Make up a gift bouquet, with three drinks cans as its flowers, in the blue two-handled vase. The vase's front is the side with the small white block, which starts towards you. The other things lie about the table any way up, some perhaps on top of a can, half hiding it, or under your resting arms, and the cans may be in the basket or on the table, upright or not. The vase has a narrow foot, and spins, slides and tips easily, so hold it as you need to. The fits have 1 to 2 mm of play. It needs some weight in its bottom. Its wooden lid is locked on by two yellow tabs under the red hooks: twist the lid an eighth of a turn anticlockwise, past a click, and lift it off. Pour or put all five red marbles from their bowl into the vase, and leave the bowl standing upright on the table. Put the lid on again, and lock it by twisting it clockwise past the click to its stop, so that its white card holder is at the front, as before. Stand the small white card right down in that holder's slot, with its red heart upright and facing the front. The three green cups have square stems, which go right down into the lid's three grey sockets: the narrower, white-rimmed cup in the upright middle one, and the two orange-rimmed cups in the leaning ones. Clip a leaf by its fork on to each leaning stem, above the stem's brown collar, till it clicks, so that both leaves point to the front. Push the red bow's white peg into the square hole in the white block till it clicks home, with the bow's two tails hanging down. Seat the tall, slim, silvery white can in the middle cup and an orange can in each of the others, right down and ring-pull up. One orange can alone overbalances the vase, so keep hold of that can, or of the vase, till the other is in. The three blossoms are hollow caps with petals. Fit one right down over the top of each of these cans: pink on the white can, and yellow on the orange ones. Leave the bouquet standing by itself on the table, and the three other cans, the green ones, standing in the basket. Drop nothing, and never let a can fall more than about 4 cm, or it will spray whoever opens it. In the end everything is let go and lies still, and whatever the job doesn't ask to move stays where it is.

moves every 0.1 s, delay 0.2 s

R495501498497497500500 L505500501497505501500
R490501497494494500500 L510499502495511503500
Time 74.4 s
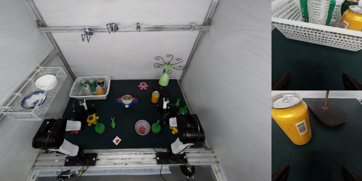C549 R557708387494552585600504504089 L396704381482545588597495522089

R480494495490487499490 L519490507493520506482
R471482497490481498490 L525478512493528509482
R459468495489472498480 L534466517492537513476
R452467488486466497485 L541463516490544516485
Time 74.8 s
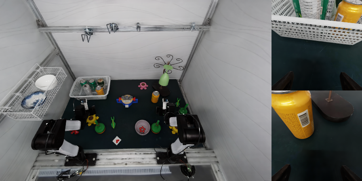C549 R553708386488560579599505511080 L400703382493550586600500509072

R447473477483460496476 L549468511487549519478
R444480468480456495483 L553474504485551520485
R444489463480452494484 L561482498484554519492
R445493463481449494492 L567491494482556518500
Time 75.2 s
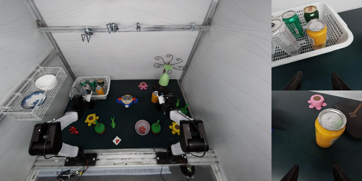C549 R539696386466567566590504543050 L410686392518555581593516468043

R448503470483448495500 L574498489481558513500
R451509475485448497500 L576499485481558509500
R457510486490451500500 L578500482482556501500
R462507495494454503500 L580499480482553495500
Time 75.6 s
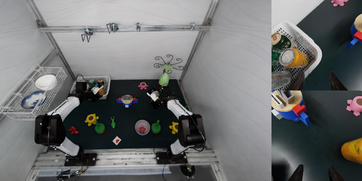C549 R524693381447578534560507579042 L431679397545569556560523423043

R468503506499461505500 L575503479483546490500
R473500512502466507500 L570504481483539487500
R478497514504472508500 L557507482486529487500
R482496516505477509500 L548508486488522488500
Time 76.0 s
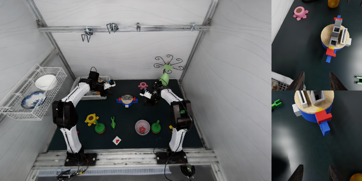C549 R515696387438578510526508596042 L455678400567572521518511402043

R486496513504482509500 L534509485491514491500
R488496511503485508500 L525507489493509493500
R491496507501489507500 L516505490495505495500
R493496503500493506500 L512504493496503496500
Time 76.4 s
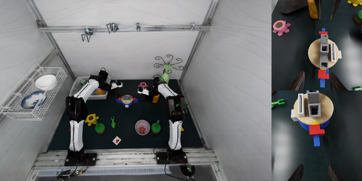C549 R511696396432574505507500600042 L467682399573568504502504400043

R495497497498495505500 L509503495496502496500
R496497495496497504500 L507503495496502496500
R497498495496498504500 L506504495496502496500
R497499494496498503500 L506504495496502497500
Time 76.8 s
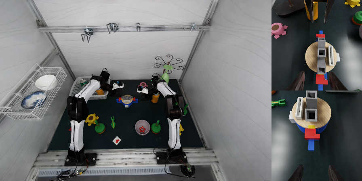C549 R509695398431572504502497600042 L469682398574567503501504400043

R498499494496499503500 L506504495496502497500
R498499494495499503500 L505504495495502497500
R498499495496499503500 L505504495496501497500
R499500497497499502500 L503503496497501498500
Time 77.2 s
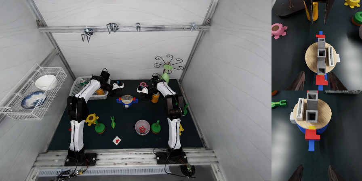C549 R509695397430571502501498600042 L469682398575566502501503400043

R500500498 L502499497
L501499498
hold
hold
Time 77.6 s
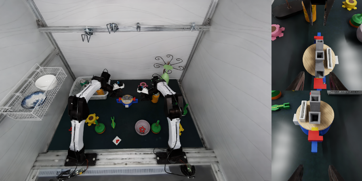C549 R509695396429570499500501600042 L470683397576565500500501400043

hold
R495502500502501499500 L502498500501500500500
R490505499502502498500 L505496500502500500500
R484511498503501497500 L511501499
R480513498503501497500 L517506499
R478515499503501497500 L519514501
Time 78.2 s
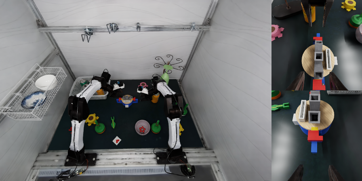C549 R508697396429570499500502600042 L472683396576565499499500400043

R481517500502502497500 L518515503503499500500
R486517501502503497500 L514514507503498500500
R489517502501503497500 L512512508503498500500
R490516501501503497500 L510512508503498501500
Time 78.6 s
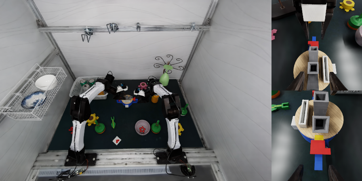C549 R501702394429570499499501600042 L478688394577564497498498400043

R491515501500502497500 L508513507502498501500
R493516499499502497500 L506512505
R495515498499502497500 L504511505502499502500
R497513498499502497500 L501508505502499502500
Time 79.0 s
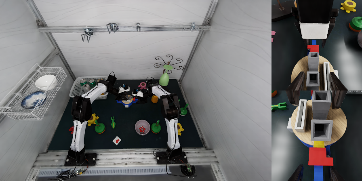C549 R498704394429570499499500600042 L482690394577563497498498400043

R498511498499501497500 L500507506503499502500
R499507500500501497500 L499505507503499502500
R501505502501501498500 L499504506503499502500
R502501503 L498505506503499502500
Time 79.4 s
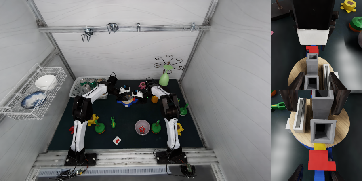C549 R498705394429570499500501600042 L483691394577563497498497400043

R502501503 L498504506503499502500
R501501503 L498504506503499502500
R500502502 L498504504
R500502502501500499460 L499503503501499501460
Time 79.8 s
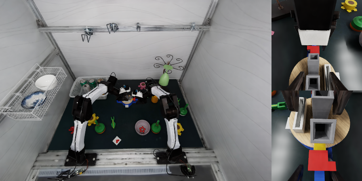C549 R498705394429570499500500600042 L482691395577564498498499400043

R500502501501500499460 L499501501501500501460
R500502501501500499480 L499501500500500501480
R500502501501500499489 L499501499499500501481
R500502501501500499489 L499501499500500501481
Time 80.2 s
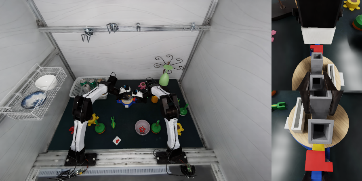C549 R498705394429570499499500600012 L482691395577564499499500400020

R500502501501500499489
R501501502
R501500502
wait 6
L500500503500496500490
L500499506501493500490
L501498509501487499490
L501497511501482499490
L501497511501477499490
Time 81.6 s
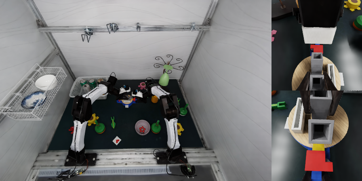C549 R498705394429570500499499600012 L482692395577564501502500400020

L500497512500473499490
L500497512500472499490
L499497511499471499490
L498497511499471499490
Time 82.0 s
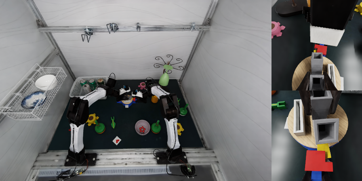C549 R498705394429570500498499600012 L482691396575563517522501402020

L498497510499470499490
L497498509499470499490
L497498508499470499490
L496499506499472498490
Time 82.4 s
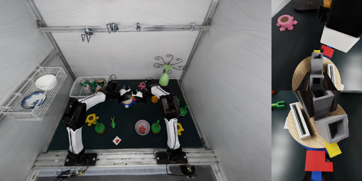C549 R498705395429571500499499600012 L482691396568564535545501411020

L497499505499473498490
L497500503499478498490
L498500502498482499490
L499500500498489499490
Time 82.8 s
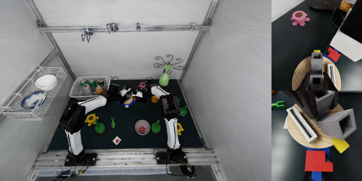C549 R498705395429571500499499600012 L482691397558564550565501424020

L499500499499493499490
L499498498499496499490
L500496498499497498490
L499492498
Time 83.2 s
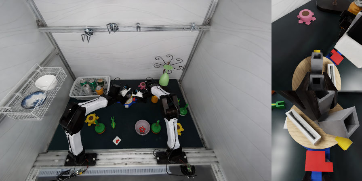C549 R498705395429571500499499600012 L482691397554565554571501429020

L499489497498498499490
L499483497
L499478497
L500475498
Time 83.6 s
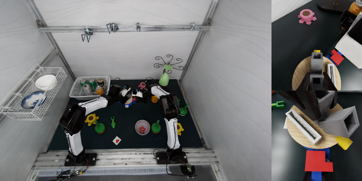C549 R498705395429571500499499600012 L482691397552565555571501430020

L501472499500499497490
L502473499501500496490
R502500500 L503474499502500495490
L503474499502500495490
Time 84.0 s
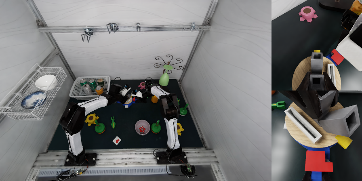C549 R497705394429571500499499600012 L481691397550568554572501431020

L503474500502500495490
L503474500502500495490
L503474500502500495490
L503476500503500495490
L504478503504500495490
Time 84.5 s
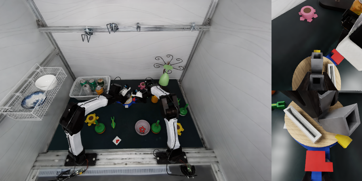C549 R497705394429571500499499600012 L481690396550569553572501431020

L505481506505500495490
R499500498 L505486506504501496490
R498501497 L505491505504501497490
R498501497 L504493504503501497490
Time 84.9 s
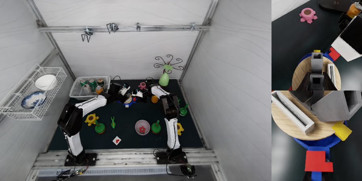C549 R498705395429571501500499600012 L481687395551568553573500431020

R498501497 L503494504503501498490
R498500498 L502496503
R498500498 L501498501
R499500498
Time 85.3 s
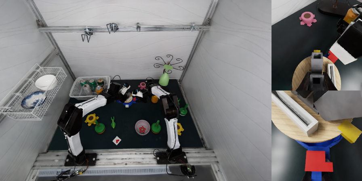C549 R498705395429571501500499600012 L482685396553565554572500431020

hold
hold
hold
hold
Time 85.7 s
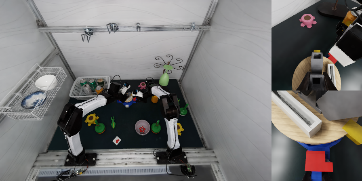C549 R498705395429571501500499600012 L482684397553564555572500431020

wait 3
R500500499500500500530
R500500499500500500530
R499499499500500500523 L500502499
R498495502 L500502500
R497494502 L499502500
R497494502 L499502500
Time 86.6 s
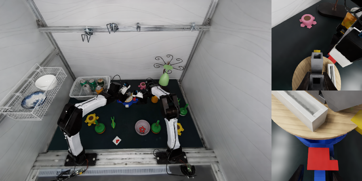C549 R499707394431572500500500600041 L482684396553564555572500431020

R501487503502499503500 L500500497498502499490
R504480504503499503500 L500497495497505498490
R509476503503499503500 L496491494497507496490
R513474501502499503500 L490484495497508495490
R518473500502499502500 L477477502498505495490
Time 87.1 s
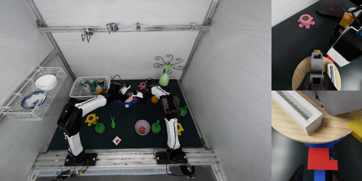C549 R499705395431572500500500600041 L483684395556564552569498428020

R521474500502500500500 L469473507498503495490
R519480492500500498500 L458475515499498497490
R518486484498500496500 L452478521501493498490
R514492473495501493500 L444489523500487502490
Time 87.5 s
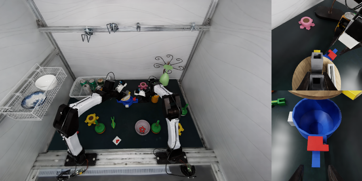C549 R505701395431572501501499600041 L473677398560561551568494427020

R512499465492503490500 L439497525500482504490
R516502458491505487500 L437504522499479505490
R520502457491507484500 L435507520499476506490
R520495451490510479495 L441511512498478505490
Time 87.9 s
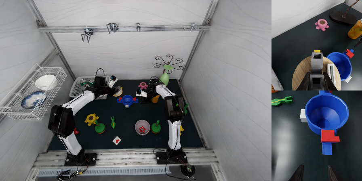C549 R509699387436577499502503600041 L455674406551561561579497438020

R519489448489513476495 L448515506497480504490
R517483443487513470500 L462515502497484502490
R516480440485513465500 L473512502498488501490
R513484446485511463500 L483507502499492501490
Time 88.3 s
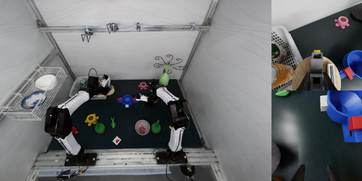C549 R513695372453588497511509599037 L439677408536564568589500454020

R511486453486509463500 L489503503500494500490
R511494465489506470500 L492501503501495500490
R512503473490504475500 L492501502500496500490
R513514481491503482500 L493502502500496500490
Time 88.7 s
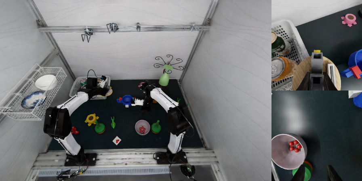C549 R511689357482598490518513597037 L437678408533565569590500457020

R510518488493502488500 L493503502500496500490
R507516493495502493500 L494503502500497500490
R506515494496501495500 L495502501
R505512496497501496500 L497500501
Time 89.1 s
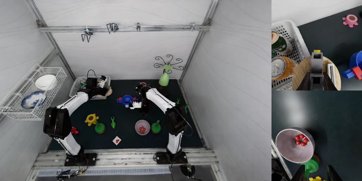C549 R513691353493599485521516596037 L436678408531565569591500459020

R504510498498501496500
R503508498498501497500
R503508498498501497500
R503508498498501497500
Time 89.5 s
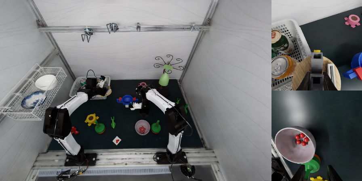C549 R513692353494599484521516596037 L435678408530565570592500460020

R503507498498500497500
R502506499
R501504499
hold
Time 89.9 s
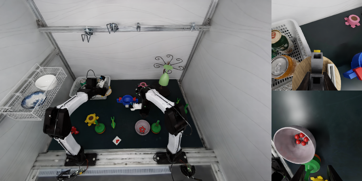C549 R514694352496599483522517596037 L435678408530565570592500460020

hold
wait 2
R499501500501500501500
R497503500502500502500
R497511498502501503500
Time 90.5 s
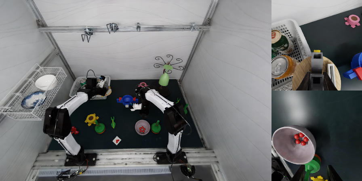C549 R514695352497598483522517596037 L435678408530565570592500460020

R496516498503501503500
R496518498502501503500
R494515500503500503500
R493512502503500504500
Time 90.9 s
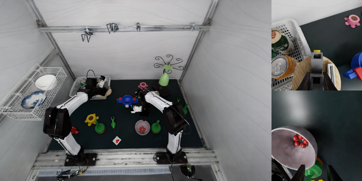C549 R515702350499598481523519595037 L435678408530565570592500460020

R494509502503500503500
R495507501502501503500
R495506501502501503500
R496506500
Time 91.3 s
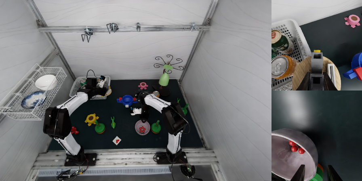C549 R514706349498598482522518596037 L435678408530565570592500460020

R496506499501500502500
R496503500
R497502499
R498502498499500501500
